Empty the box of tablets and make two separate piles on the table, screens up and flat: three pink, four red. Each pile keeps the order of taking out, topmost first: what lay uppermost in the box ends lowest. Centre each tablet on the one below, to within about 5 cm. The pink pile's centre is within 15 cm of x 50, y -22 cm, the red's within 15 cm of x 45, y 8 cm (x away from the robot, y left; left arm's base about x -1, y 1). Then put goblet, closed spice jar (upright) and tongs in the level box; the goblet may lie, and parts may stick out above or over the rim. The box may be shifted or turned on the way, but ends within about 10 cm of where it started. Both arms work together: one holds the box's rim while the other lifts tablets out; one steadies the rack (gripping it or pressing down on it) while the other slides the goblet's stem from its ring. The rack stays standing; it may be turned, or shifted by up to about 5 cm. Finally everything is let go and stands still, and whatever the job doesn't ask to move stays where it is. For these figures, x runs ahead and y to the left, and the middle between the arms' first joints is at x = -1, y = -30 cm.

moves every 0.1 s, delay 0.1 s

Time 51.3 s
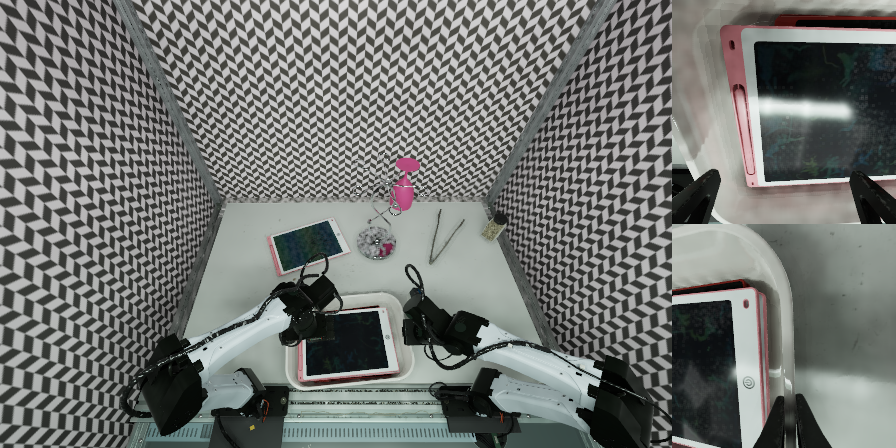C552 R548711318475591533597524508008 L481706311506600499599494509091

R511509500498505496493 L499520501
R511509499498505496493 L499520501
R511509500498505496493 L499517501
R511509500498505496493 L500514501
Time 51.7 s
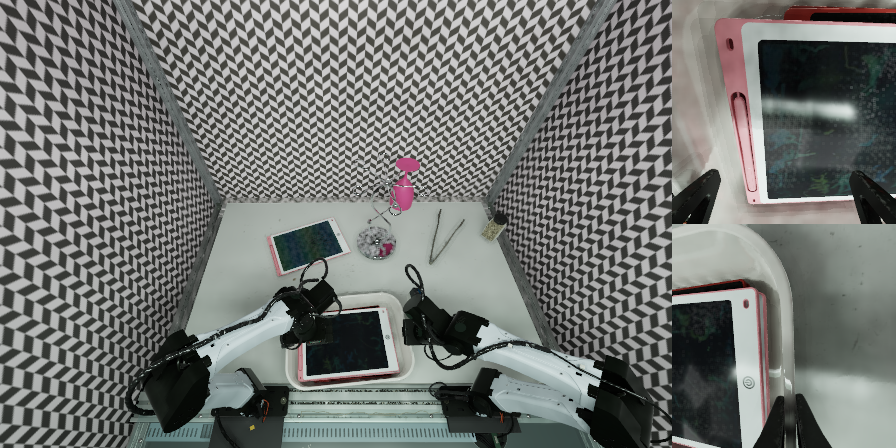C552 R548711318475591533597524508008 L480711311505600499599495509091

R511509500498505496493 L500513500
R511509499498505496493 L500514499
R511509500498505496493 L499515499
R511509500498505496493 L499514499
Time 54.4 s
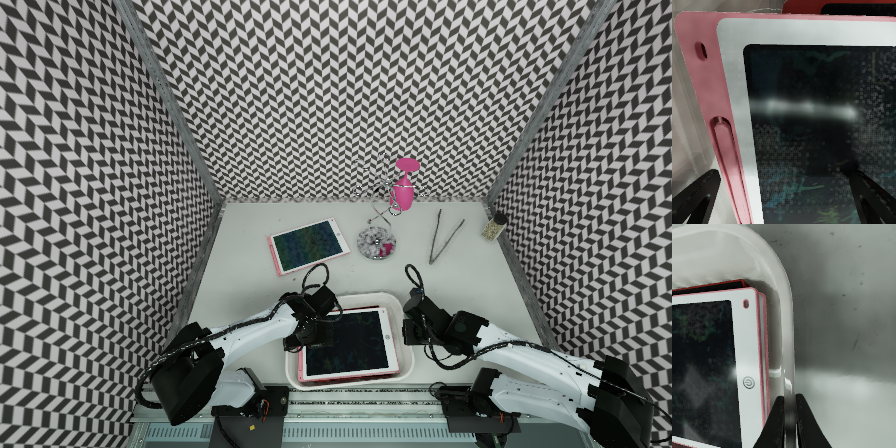C552 R548711318475591533597524508008 L480719311505600499600495507091

R511509500498505496493 L517495495500520494500
R511509500498505496493 L515495496500516494500
R511509500498505496493 L516494496500516493500
R511509500498505496493 L517494495499517492500
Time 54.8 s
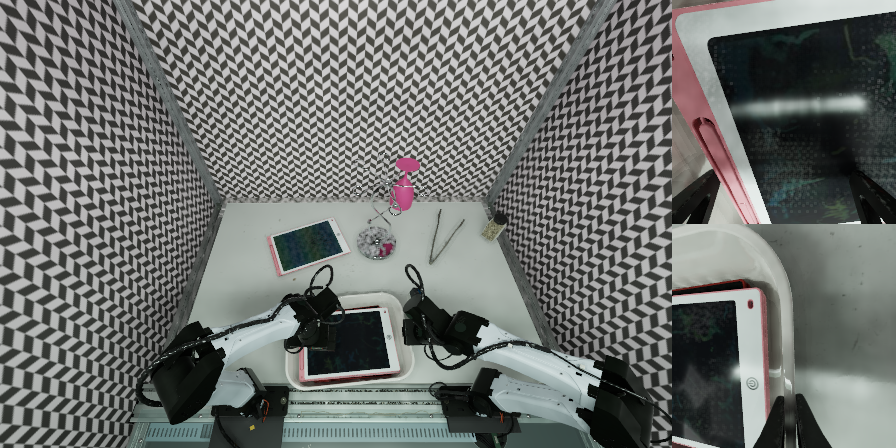C552 R548711318475591533597524508008 L482719310506600499600494493091

R511509499498505496493 L517494495499516492500
R511509500498505496493 L518493494499518491500
R511509500498505496493 L519493493499520491500
R511509500498505496493 L519493494499517490500
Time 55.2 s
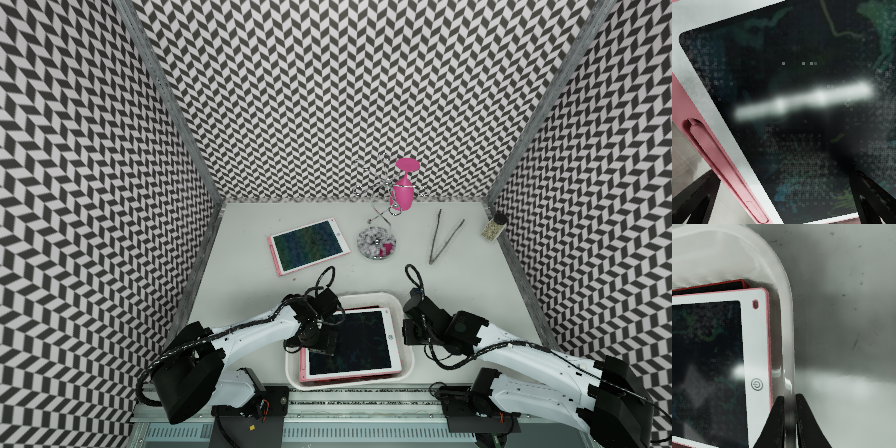C552 R548711318475591533597524508008 L483719309507600497597492479091

R511509500498505496493 L519492496499512491500
R511509500498505496493 L519492498499508491500
R511509500498505496493 L519492499499505491500
R511509500498505496493 L519493499499504491500
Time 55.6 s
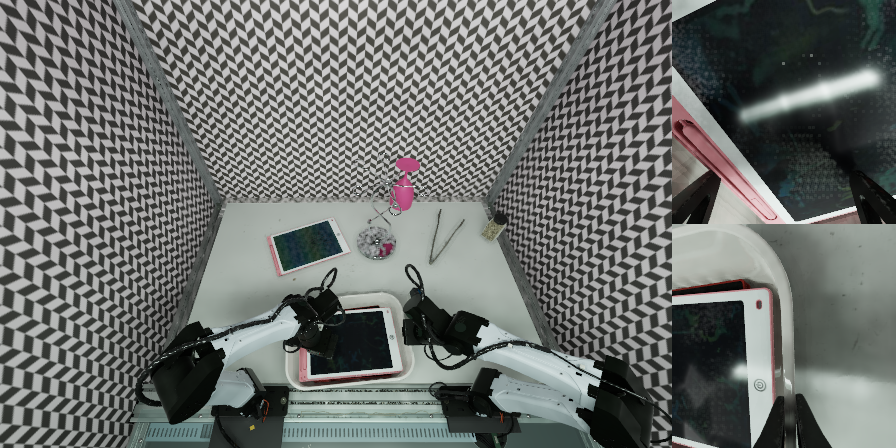C552 R548711318475591533597524508008 L483719308507600495595491470091

R511509500498505496493 L519493500499503491500
R511509499498505496493 L518493500499503492500
R511509499498505496493 L518493500499503492500
R511509500498505495493 L518493500499502492500
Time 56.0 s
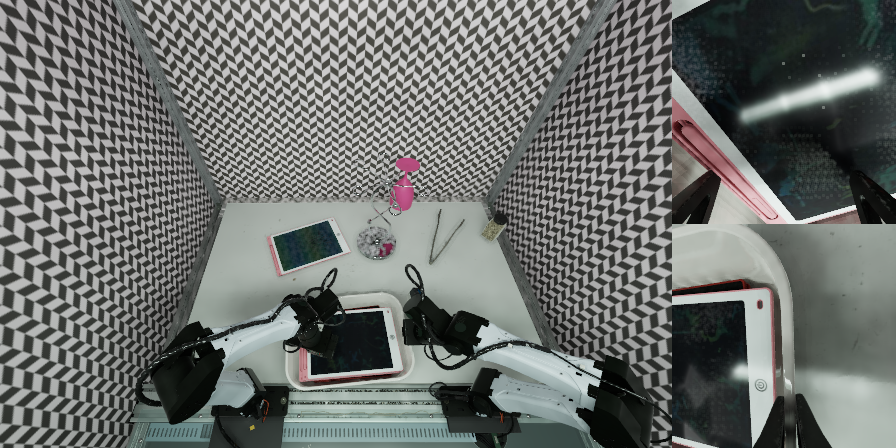C552 R548711318475591533597524508008 L483719308508600495595491469091

R511509500498505496493 L517493500499502492500
R511509500498505496493 L517493500499502492500
R511509500498505496493 L517494500499502492500
R511509500498505496493 L516495500500501492500
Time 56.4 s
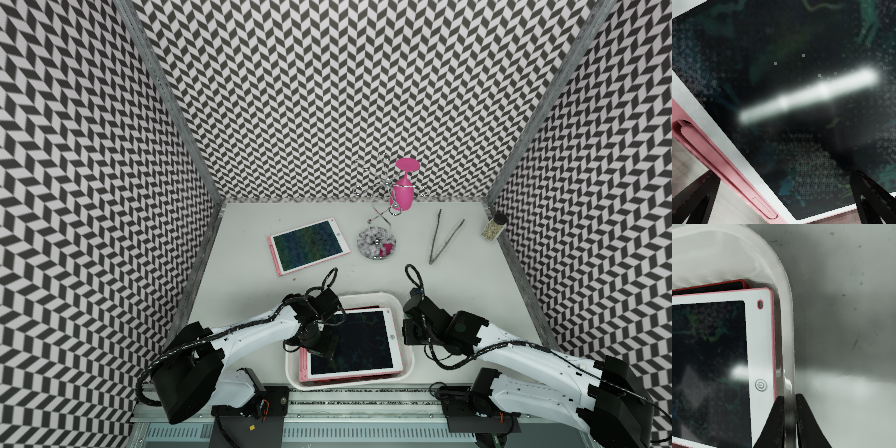C552 R548711318475591533597524508008 L483718308508600495594491468092

R511509499498505495493 L516496500500501492500
R511509500498505496493 L516496500500501492500
R511509500498505496493 L516496500500501492500
R511509499498505496493 L516496500500501492500
R511509499498505496493 L516496500500501492500
R511509499498505496493 L516496500500501492500
R511509500498505496493 L516496500500501492500
R511509500498505496493 L516496500500501492500
R511509499498505496493 L516496500500501492500
R511509499498505496493 L515496499499501493500
R511509500498505496493 L515495499499500493500
R511509500498505496493 L515493500500499494500
R511509500498505496493 L516490502501499494500
R511509500498505496493 L518486507507496494500
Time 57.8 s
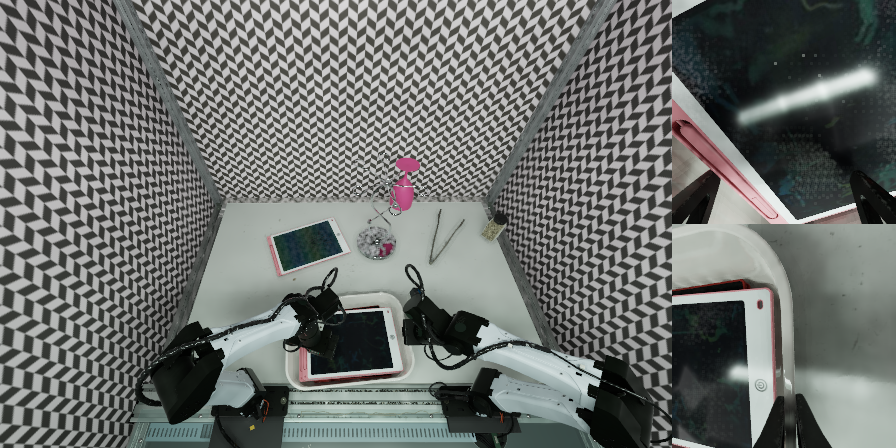C552 R548711318475591533597524508008 L483717307507600494594491468092

R511509500498505496493 L520483514513494493500
R511509499498505496493 L520480517520493491500
R511509499498505496493 L521475520525492488500
R511509499498505496493 L521474519528493486500
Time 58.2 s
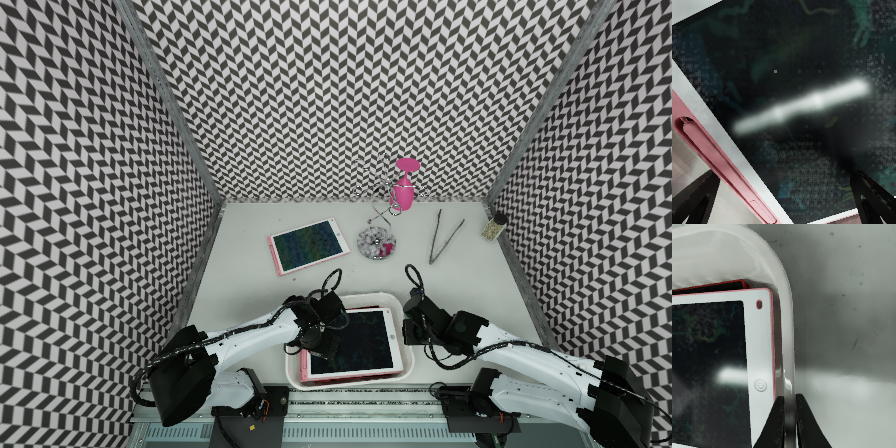C552 R548711318475591533597524508008 L483714308505600502595496470092

R510509499498505496493 L521477517529493485500
R510509499498505496493 L520480517530493484500
R510509499498505496493 L518480518530492483500
R510509499498505496493 L518479519530491482500
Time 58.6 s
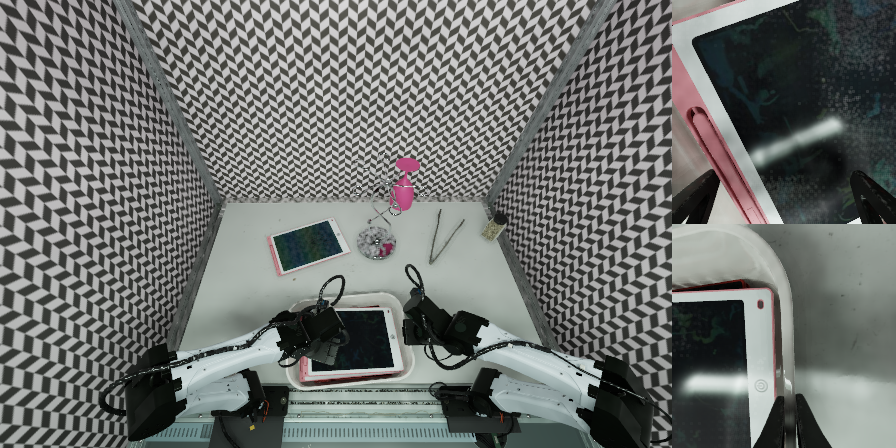C552 R548711318475591534597524508008 L484709308511596525595497469092

R510509499498505496493 L518477520531490481500
R510509499498505496493 L518477519530488479500
R510509499498505496493 L518476519529486477500
R510509499498505496493 L518477515524485475500
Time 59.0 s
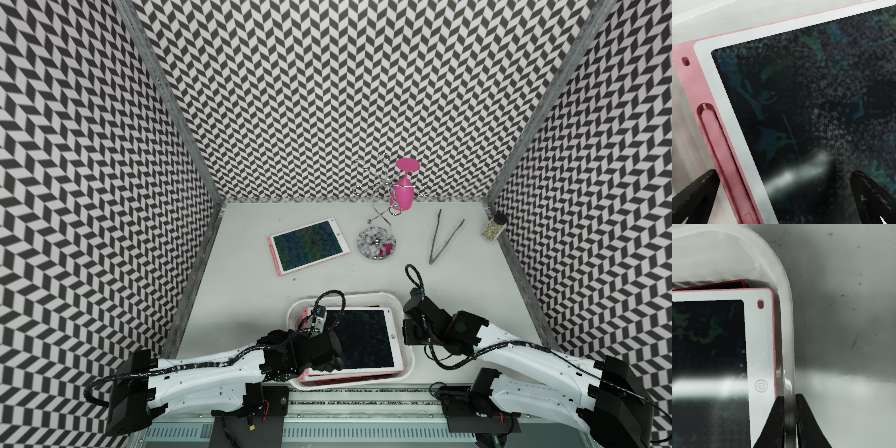C552 R548711318475591534597524508008 L485706308519587546595496469092

R510509499498505496493 L518478511519484473500
R510509499498505496493 L515478510513483474500
R510509499498505496493 L512478508508482474500
R510509499498505496493 L515470510504480472500
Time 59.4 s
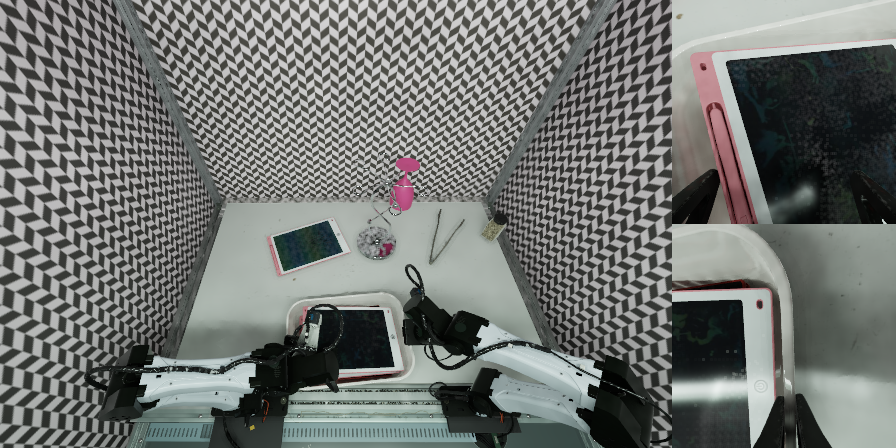C552 R548711318475591534597524508008 L486703308524577559596490474092

R510509499498505496493 L518462511502479471500
R510509499498505496493 L522454513500479469500
R510509499498505496493 L525449513500479467500
R510509499498505496493 L526453511498482467500
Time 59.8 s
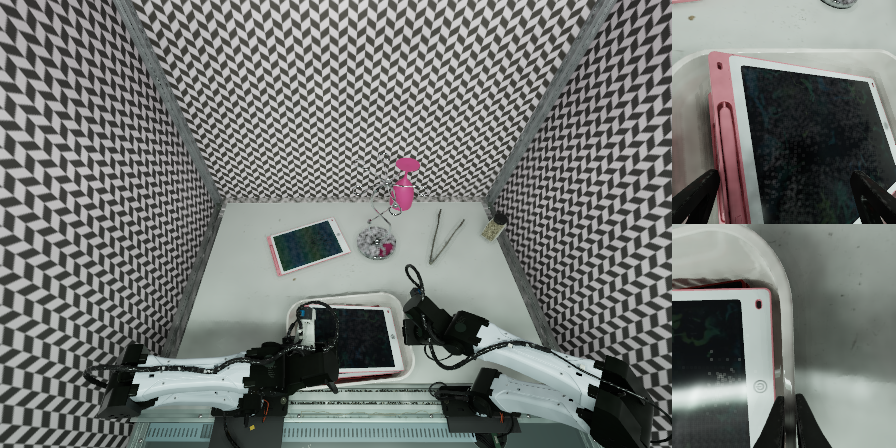C552 R548711318475591534597523508008 L488695309527572564596473490092

R510509499498505496493 L527457509495484467500
R510509499498505496493 L532461504492493467500
R510509499498505496493 L536463498489501468500
R510509499498505496493 L516467508495497475500
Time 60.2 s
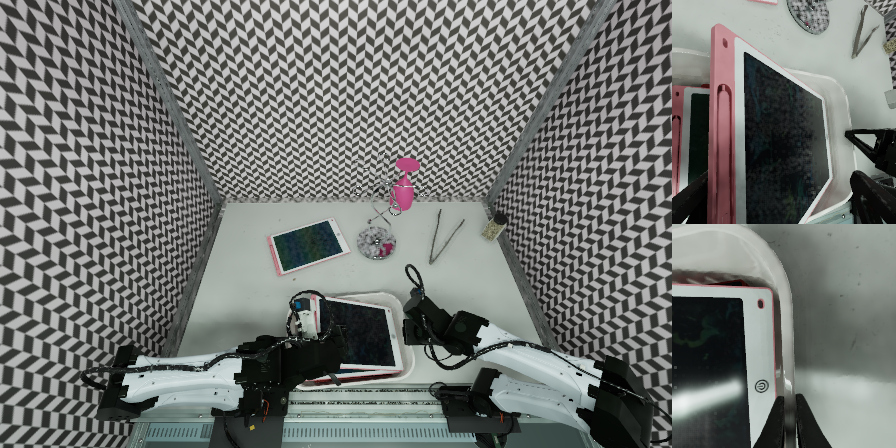C552 R548711318475591534597523508008 L496683308543568560585447499092

R510509499498505496493 L493472521500489483500
R510509499498505496493 L492484517501492490472
R510509499498505496493 L497492510500498493472
R510509499498505496493 L498498508500500495468
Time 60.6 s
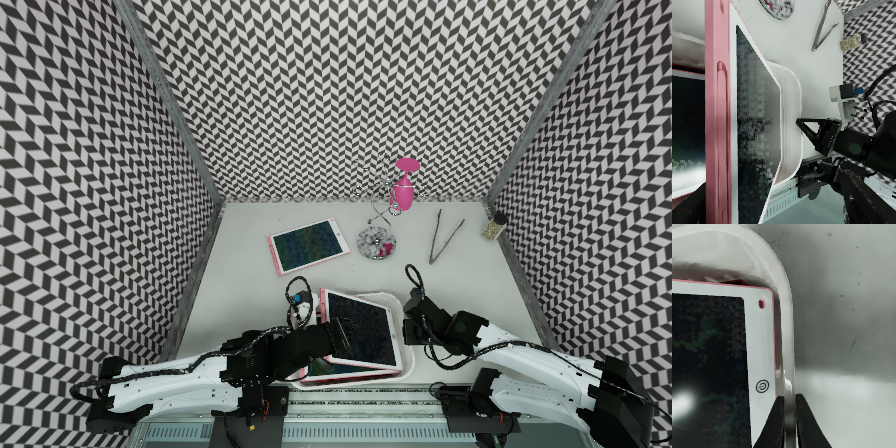C552 R548711318475591534597523508008 L502674308560561552571429502071

R510509499498505496493 L494502511499500496481
R510509499498505496493 L487509517500496499472
R510509499498505496493 L482517521501492502481
R510509499498505496493 L480523521502490506473
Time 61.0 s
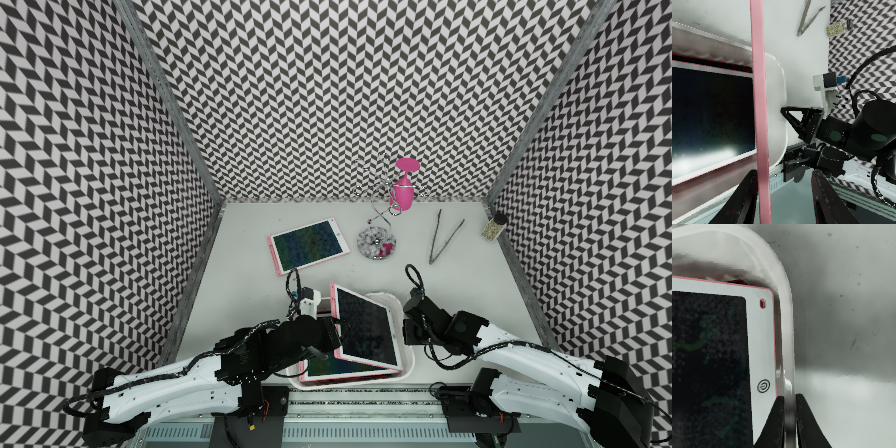C552 R548711318475591534597523508008 L503672307568558545564423501032

R510509499498505496493 L480525521503489507482
R510509499498505496493 L479525519503489508481
R510509499498505496493 L478526517504490507489
R509509499498505496493 L479522517504489505491
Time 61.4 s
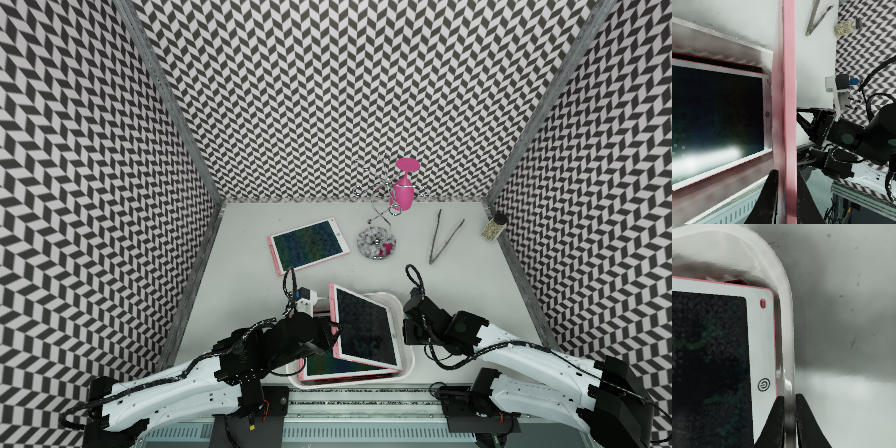C552 R548711318476591534597523507008 L500676308566561544567426502008

R509509499498504496493 L483517517504489503493
R509509499498504496493 L482515517503489505493
R509509499498504496493 L481514516503490506493
R509509499498504496493 L480509515503490507493
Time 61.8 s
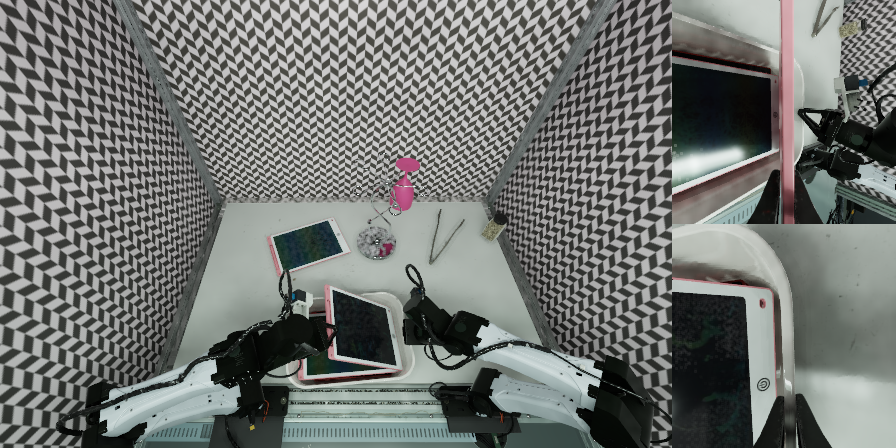C552 R548711318476591534597523507008 L498678308566561544567426503007

R509509499498504496493 L479505513503490507494
R509508499498504496493 L481495516505490504494
R509508499498504496493 L482485518506489501494
R509508499498504496493 L483488518506489501494
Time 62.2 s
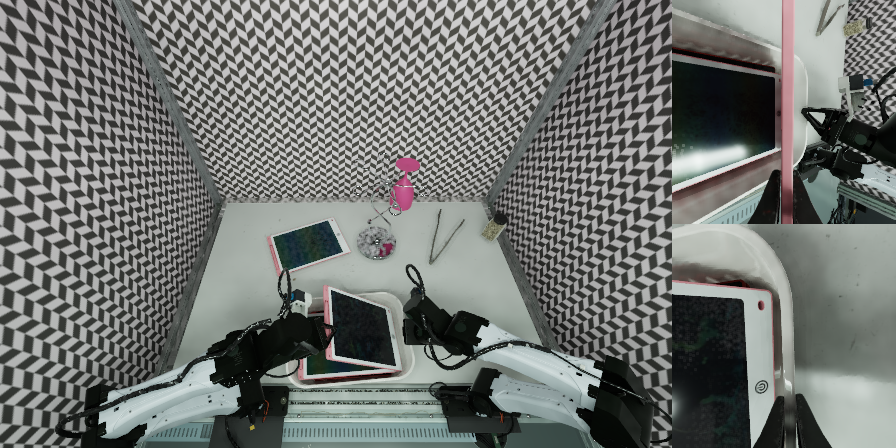C552 R548711319476591534597523507008 L497678308565563543568427504006

R509509498498504496493 L485492518506489501494
R509509499498504496493 L486496518506489502494
R509509499498504496493 L485498518505488502494
R509509499498504496493 L485497518505488502494
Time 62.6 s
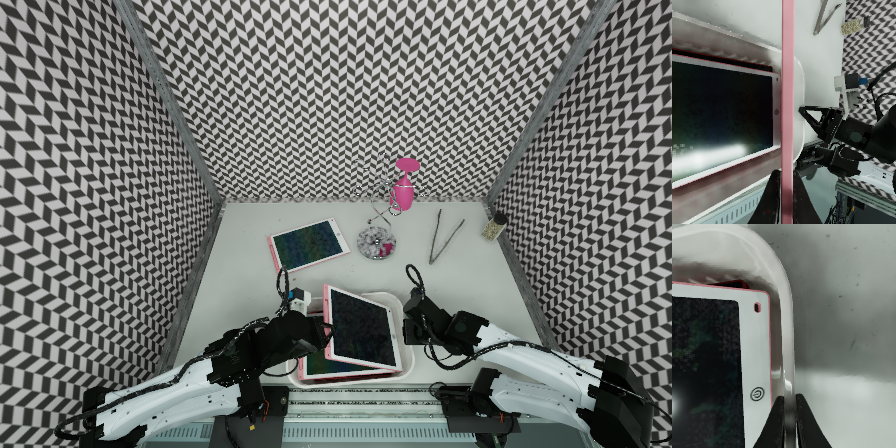C552 R548711319476591534597523507008 L497676308565563543568427503006

R509508499498504496493 L485497518506488502494
R509508499498504496493 L487497517506489502494
R509509499498504496493 L489496516505490501494
R509508499498504496493 L491497514504491501494
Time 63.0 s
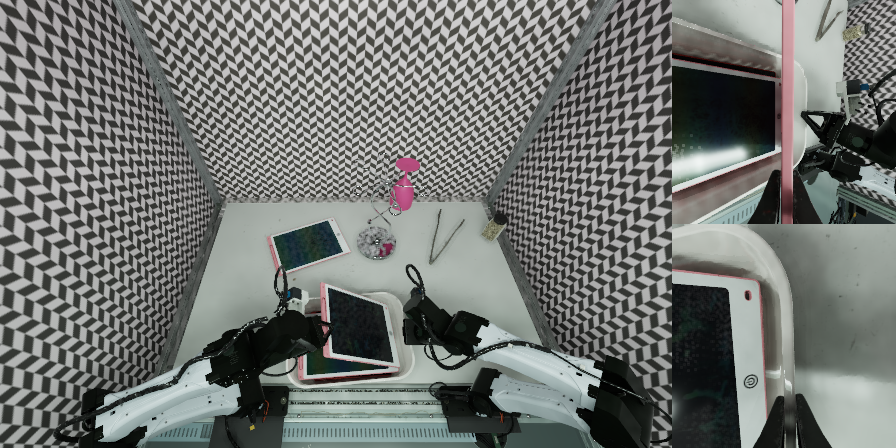C552 R548711319476591534597523507008 L495676309563563546569427504006

R509508499498504496493 L493498511504493501494
R509508498498504496493 L494498511504493501494
R509508499498504496493 L494498511504493501494
R509509498498504496493 L494498510504494501494
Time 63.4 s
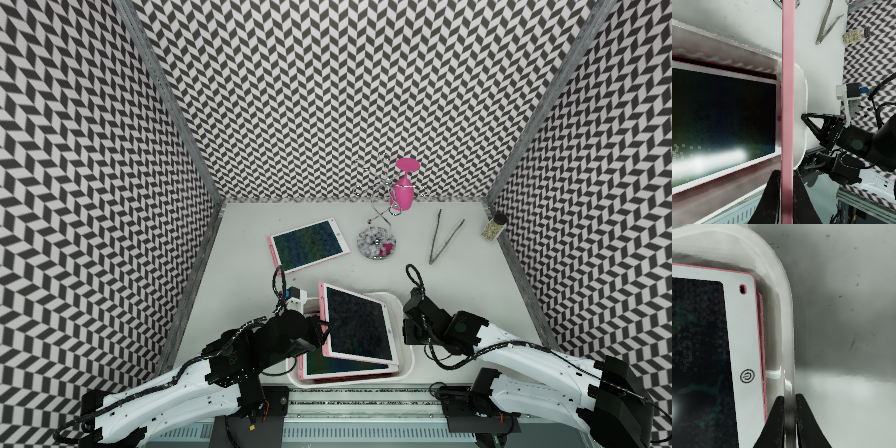C552 R548711319476591534597524507008 L495676310563562546569427505006

R510509498497503496493 L494498510504494501494
R510509497497503496493 L495498509503495501494
R510509496497502495493 L496499507503496501494
R510509495497502495493 L497498507503496501494
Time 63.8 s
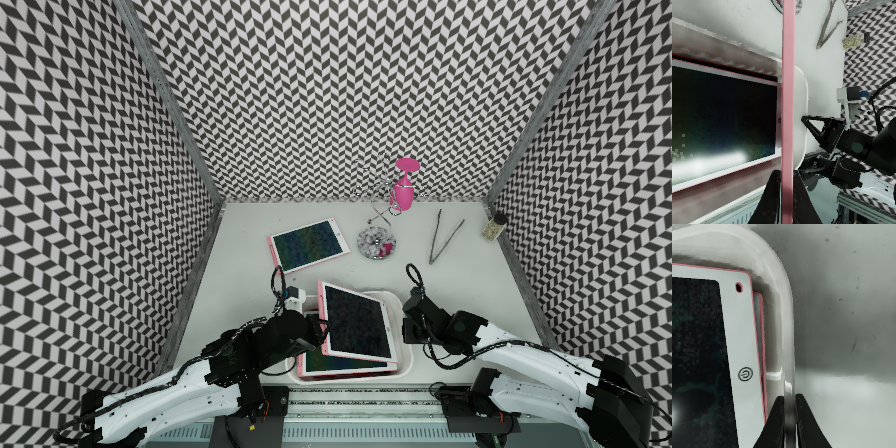C552 R548711319476590535597524505008 L494676311562562548569428506006

R511509495497502495493 L497498506502497500494
R511509495497502495493 L499499503
R511509495497502495493 L503500498
R511509495497502495493 L505500494498504499494
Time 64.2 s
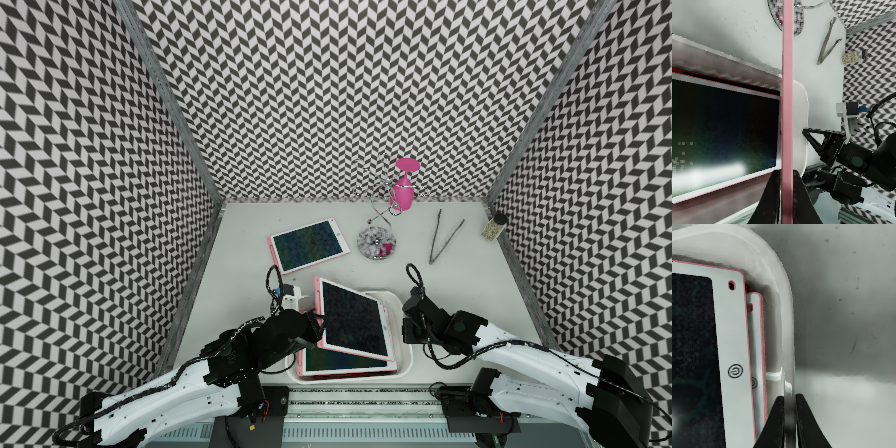C552 R548711319476590535597524505008 L492675314558561555569428507006

R511509495497502495493 L505500494498504499494
R511509495497502495493 L505501494498504499494
R511509495497502495493 L505500494498504499494
R511509495497502495493 L505501494498504499494
R511509495497502495493 L500492492498506497494
R511509495497502495493 L495483489498508494494
R511509495497502495493 L488470488499509490494
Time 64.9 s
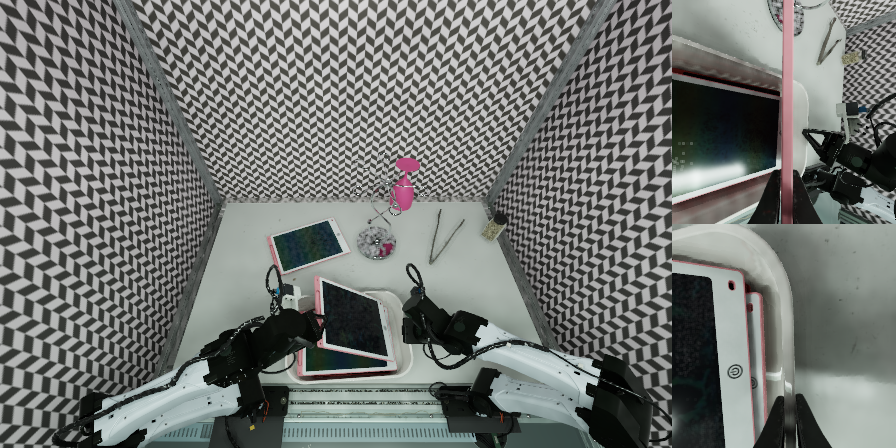C552 R548711319476590535597524505007 L492675314558561555569428507006

R511509495497502495493 L484462485499511488494
R511509495497502495493 L485463485499513488494
R511509495497502495493 L489469484499515489494
R511509495497502495493 L493485496500515492494
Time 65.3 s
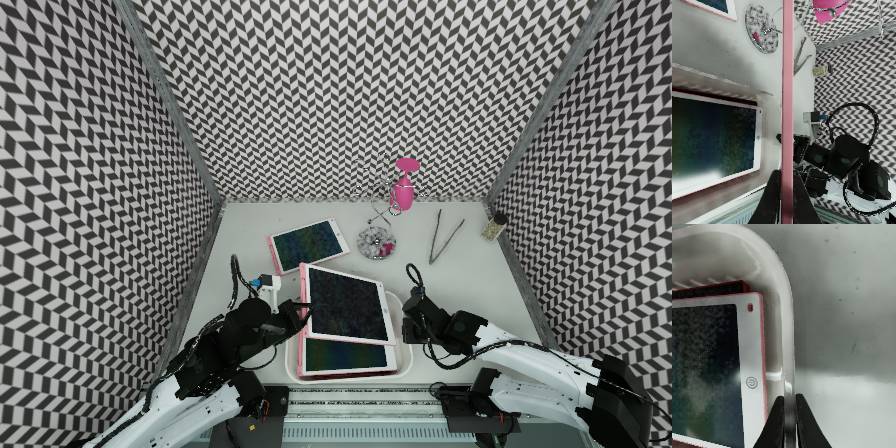C552 R548711319476590535597524505007 L483659316565547560556417505006

R511509495497502495493 L495494504501515493494
R511509495497502495493 L503498500500516495494
R511509495497502495493 L508502504500516495494
R511509495497502495493 L510505510500515495494
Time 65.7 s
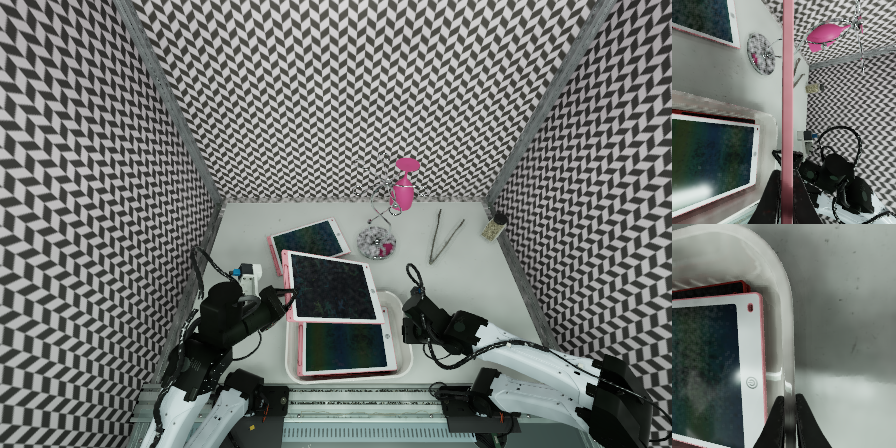C552 R548711319476590535597524505007 L475656323564544563553415506006

R511509495497502495493 L502506521501509494494
R511509495497502495493 L502506517502508495494
R511509495497502495493 L503508517501508494494
R511509495497502495493 L502507519502508494494
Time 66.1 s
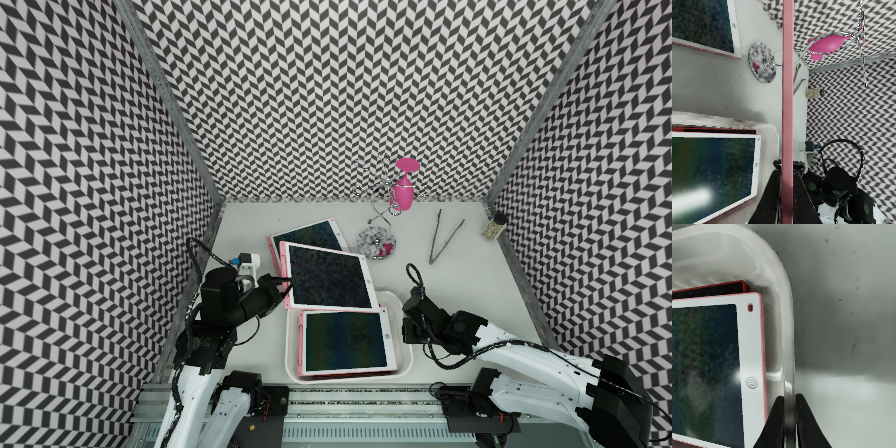C552 R548711319476590535597524505007 L472658332563543564551414506006

R511509495497502495493 L499509525501506493494
R511509495497502495493 L497512530501505494494
R511509495497502495493 L498512530501506493494
R511509495497502495493 L499510528502506493494
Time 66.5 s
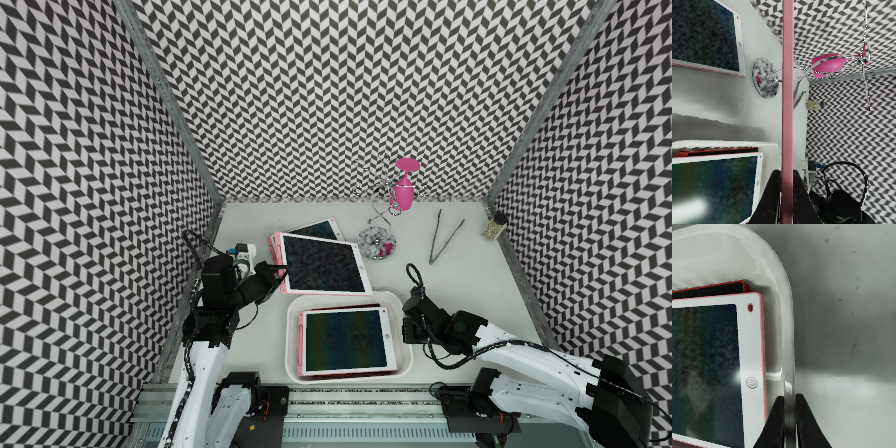C552 R548711319476590535597524505007 L468662343561542567549413509006

R511509495497502495493 L498509528503506493494
R511509495497502495493 L498508528503505493494
R511509495497502495493 L499507526503505493494
R511509495497502495493 L498509527502505493494
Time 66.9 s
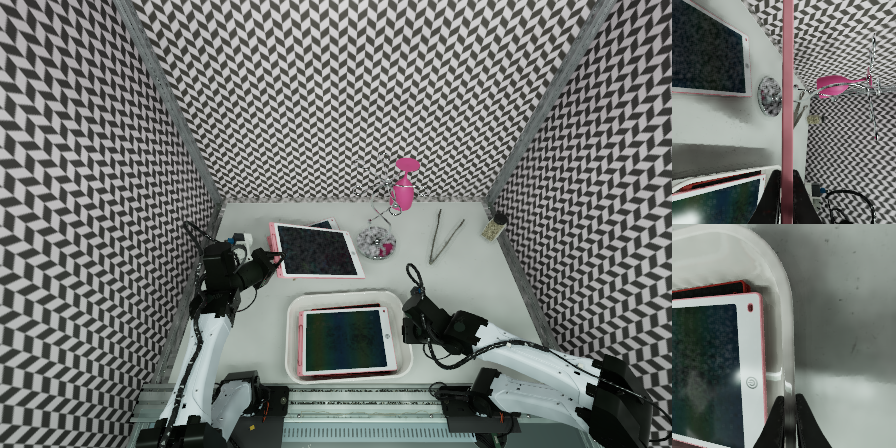C552 R548711319476590535597524505007 L462666356559540570547412511006

R511509495497502495493 L498509528502505492494
R511509495497502495493 L498508527501505492494
R511509495497502495493 L498505529502504492494
R511509495497502495493 L498501530503504491494
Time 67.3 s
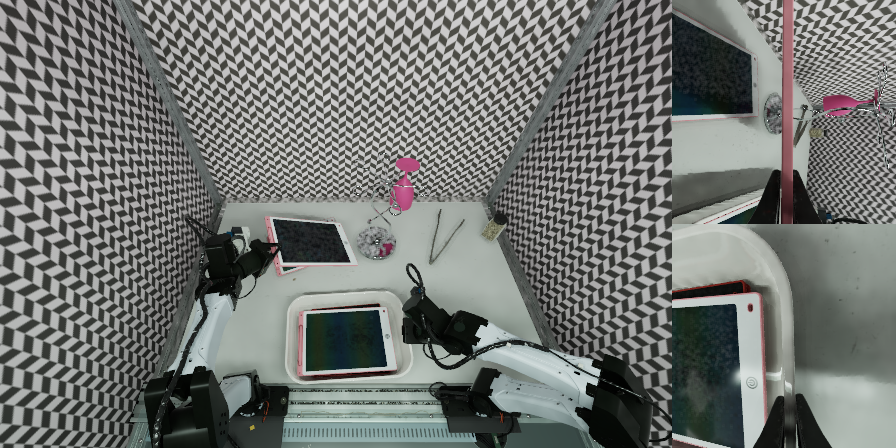C552 R548711319476590535597524505007 L458673368556540572545412514006

R511509495497502495493 L498497530504504492494
R511509495497502495493 L497498531504504492494
R511509495497502495493 L497501531504504492494
R511509495497502495493 L499502526503505492494
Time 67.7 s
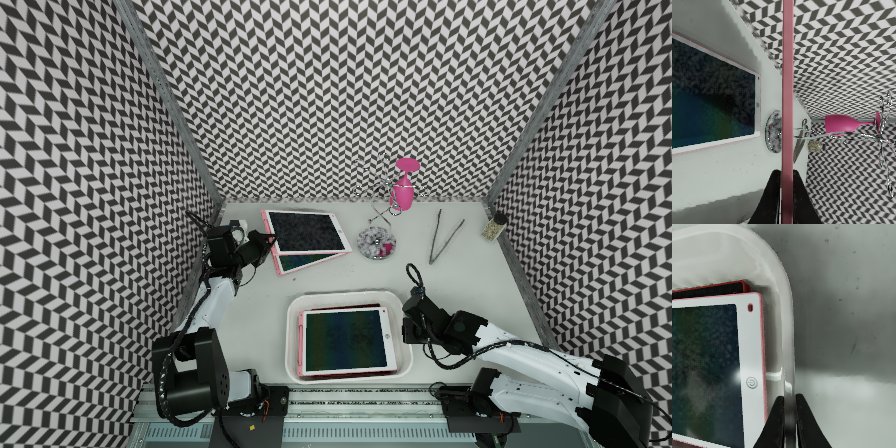C552 R548711319476590535597524505007 L453676380554537575541410515006

R511509495497502495493 L499509524503505492494
R511509495497502495493 L500513523504505491494
R511509495497502495493 L503508515504506492494
R511509495497502495493 L505513510504507492494
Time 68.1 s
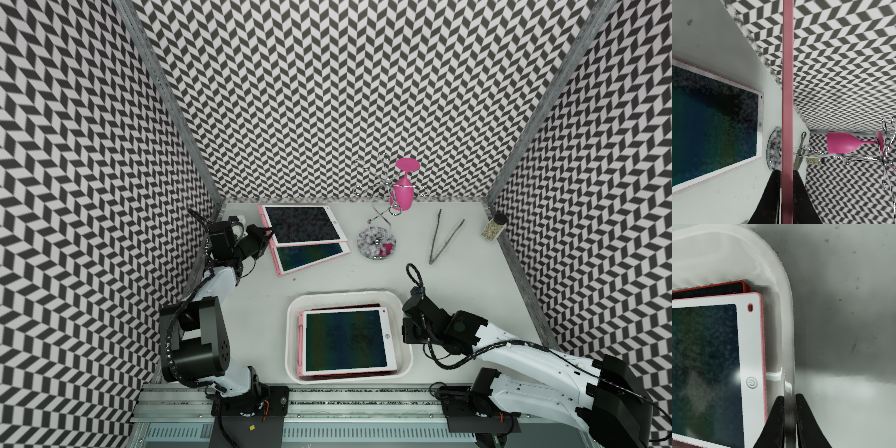C552 R548711319476590535597524505007 L449681389552535578538409515006

R511509495497502495493 L506515507505507492494
R511509495497502495493 L507525504506508491494
R511509495497502495493 L507536498504508491494
R511509495497502495493 L510530491502509492494
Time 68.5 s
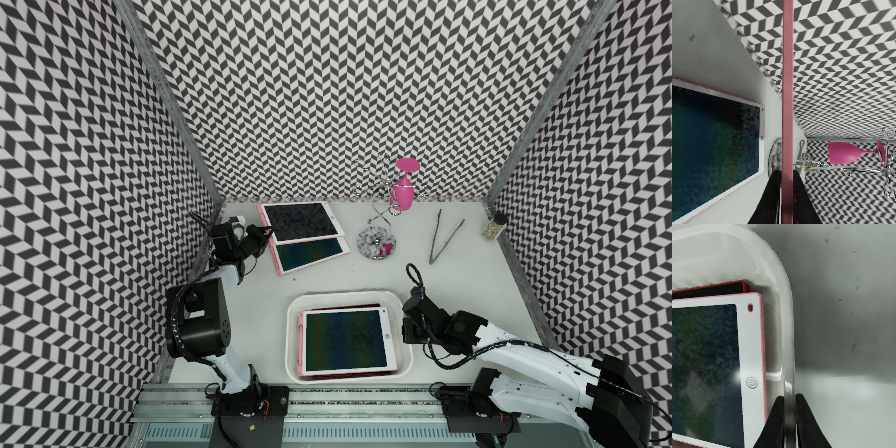C552 R548711319476590535597524505007 L446689395552529580534407512006

R511509495497502495493 L511524489502509493494
R511509495497502495493 L512515490504510494494
R511509495497502495493 L512516490503509494494
R511509495497502495493 L512521488501509493494
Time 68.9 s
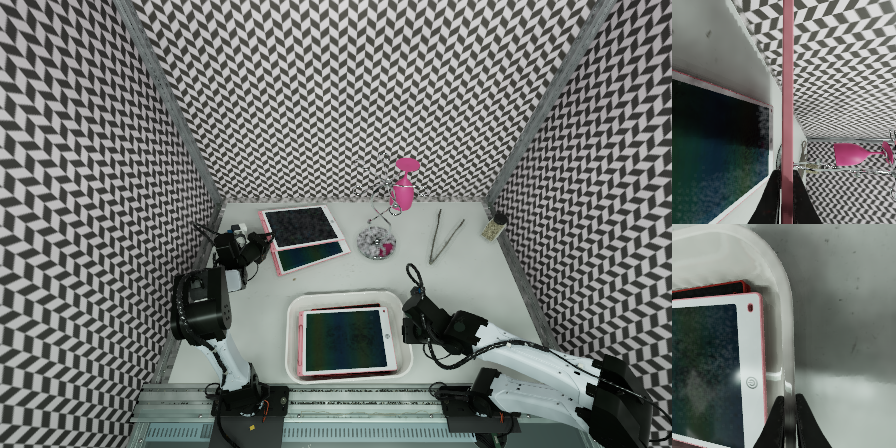C552 R548711319476590535597524505007 L446697396553525581531405509006

R511509495497502495493 L513519486499509494494
R511509495497502495493 L513516486498509494494
R511509495497502495493 L512513485497509495494
R511509495497502495493 L512513485497508495494
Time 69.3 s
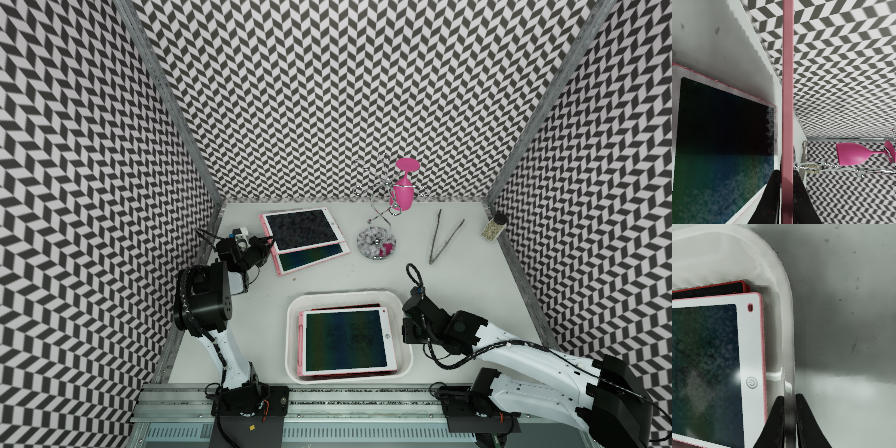C552 R548711319476590535597524505007 L445702396553524581529405509006

R511509495497502495493 L512517484495508494494
R511509495497502495493 L513520484494508494494
R511509495497502495493 L513519484493508494494
R511509495497502495493 L513515485494508495494
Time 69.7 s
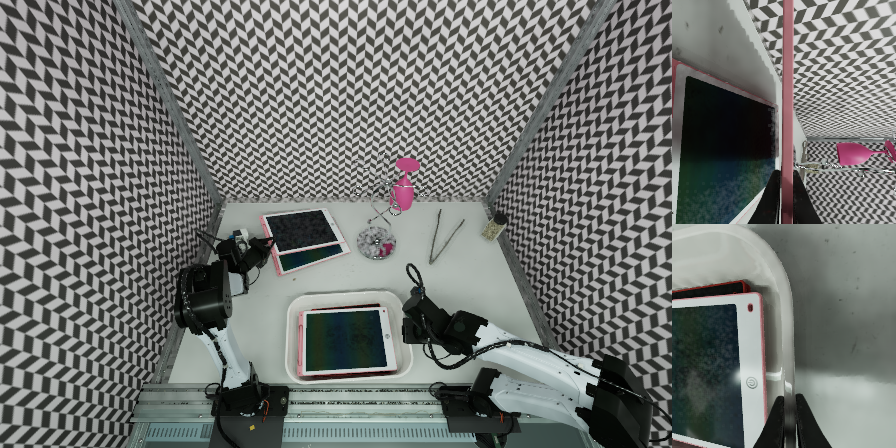C552 R548711319476590535597524505007 L445703396554523581528404509006

R511509495497502495493 L513512485495508495494
R511509495497502495493 L513511485495508495494
R511509495497502495493 L512511485495508495494
R511509495497502495493 L513511485495508495494
R511509495497502495493 L512510487496508496494
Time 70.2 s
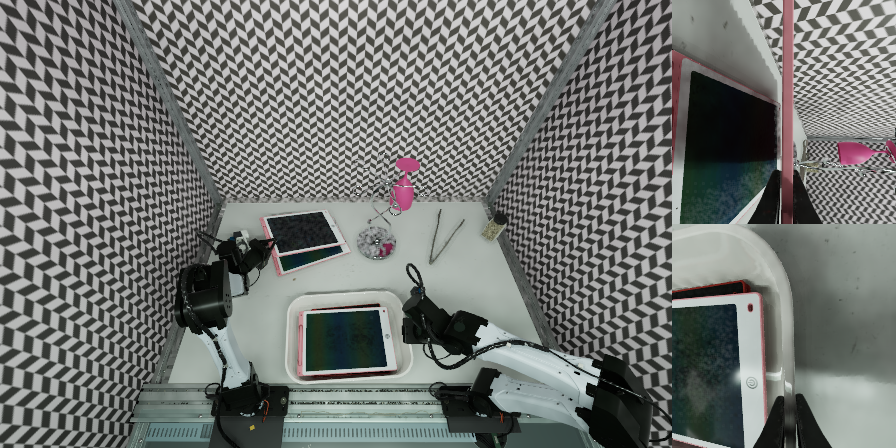C552 R548711319476590535597524505007 L446704395554524580527404510006

R511509495497502495493 L510507490497507497494
R510509495497502495493 L507504494498505498494
R511509495497502495493 L504502496499503498494
R511509495497502495493 L502502498
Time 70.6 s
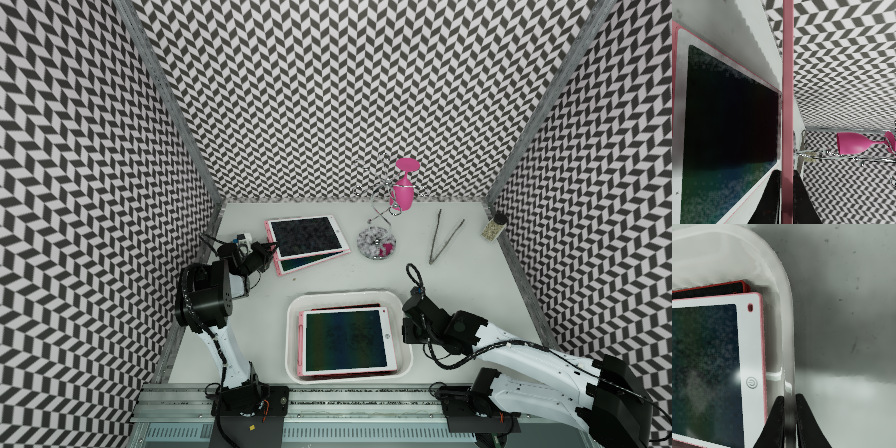C552 R548711319476590535597524505007 L448706392560524577525404510006

R511509495497502495493 L500502499
R511509495497502495493
R511509495497502495493
R511509495497502495493
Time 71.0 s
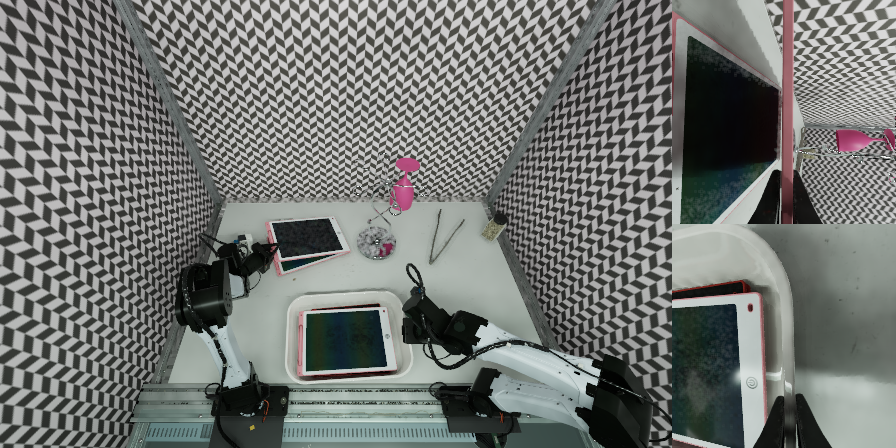C552 R548711319476590535597524505007 L449707392561524576524404511006

R511509495497502495493
R511509495497502495493
R511509495497502495493 L501504501498500505514
R511509495497502495493 L502508501497500510508
R511509495497502495493 L503511502495500514519
R511509495497502495493 L501511504495499517511
R511509495497502495493 L503508505496499519522
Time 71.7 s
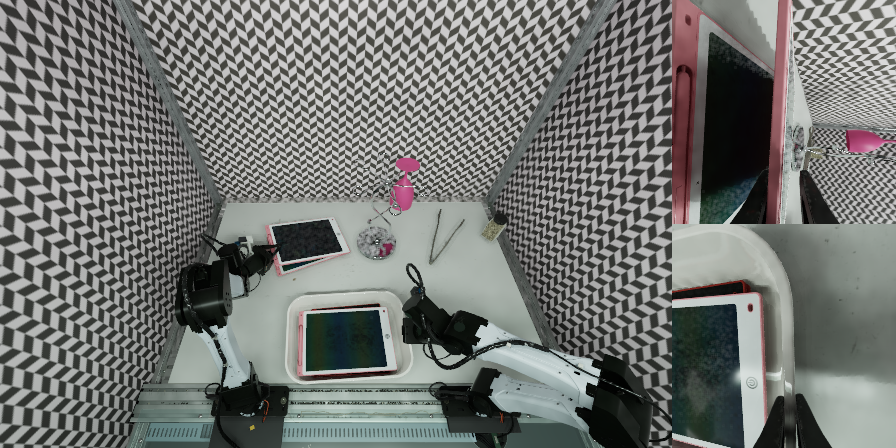C552 R548711319476590535597524505007 L448711391560531574529406515023

R511509495497502495493 L503507504496499520515
R511509495497502495493 L503509503495499520521
R511509495497502495493 L501509503495499520514
R511509495497502495493 L490505499496499517511
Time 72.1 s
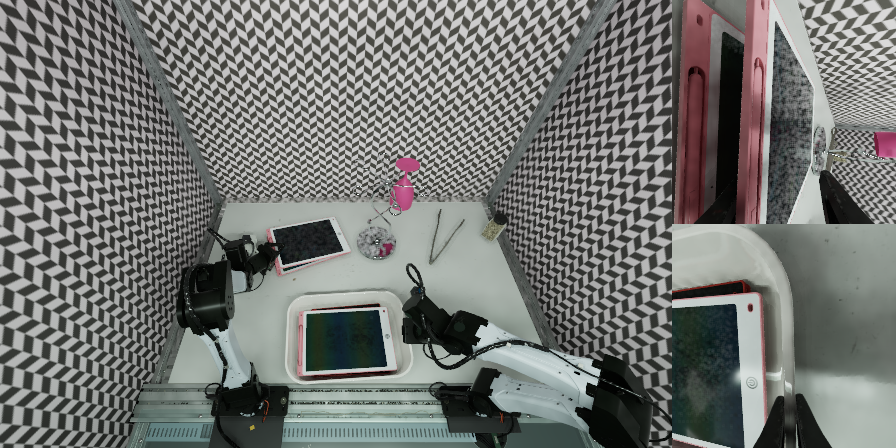C552 R548711319476590535597524505007 L450714392555542572543412519052

R511509495497502495493 L480501495497499514505
R511509495497502495493 L473485493499499511513
R511509495497502495493 L469472492500499508510
R511509495497502495493 L475449494501499506526
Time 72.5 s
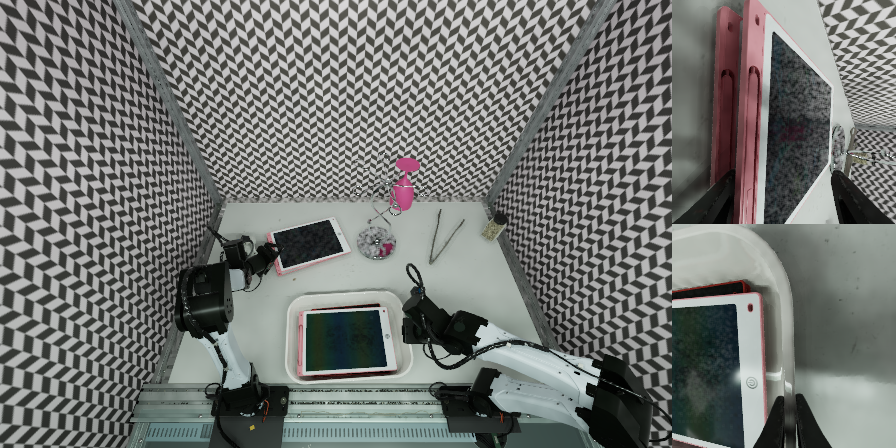C552 R548711319476590535597524505007 L446716390550550570551417523067

R511509495497502495493 L484434495501501505522
R511509495497502495493 L511441490494505504512
R511509495497502495493 L533456483487507503500
R511509495497502495493 L544484474480507503500
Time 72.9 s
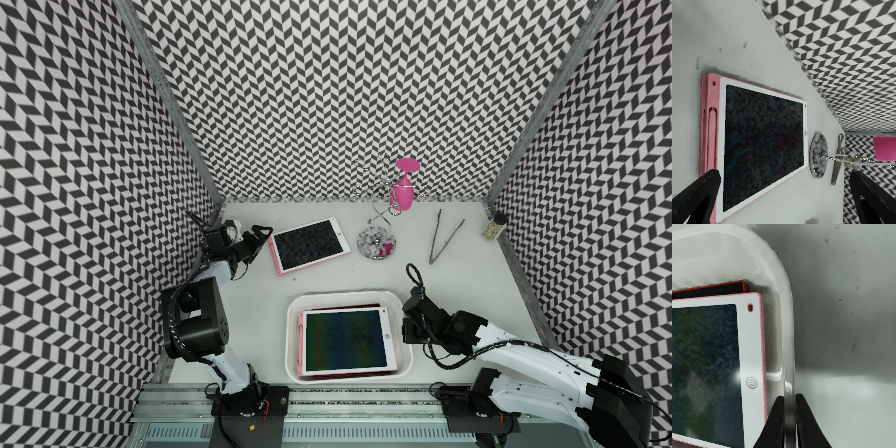C552 R548711319476590535597524505007 L440694392548547574555418517091

R511509495497502495493 L550503467477507504500
R511509495497502495493 L542511466477505506500
R511509495497502495493 L535509465479503508500
R511509495497502495493 L532504465482503509500
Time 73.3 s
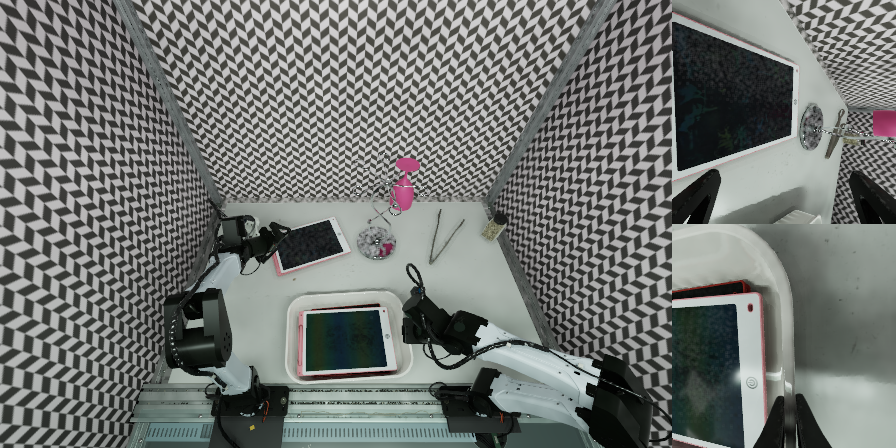C552 R548711319476590535597524505007 L457691385554559560558422524091

R511509495497502495493 L530501464484503510500
R511509495497502495493 L528502461484504511500
R511509495497502495493 L525504459484504512500
R511509495497502495493 L523505458484504512500
